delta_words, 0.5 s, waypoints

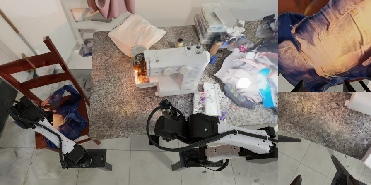R 112 697 210, -21 88 44, 90 -1 44, 60. L -616 1125 365, -15 98 12, -19 -15 97, 50. Camera 966, -1 89 46, 100 1 0

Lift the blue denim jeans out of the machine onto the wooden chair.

R right 0 tipaway 0 open 1 L right 13 up 116 near 34 tipaway 1 tipleft 2 open 1
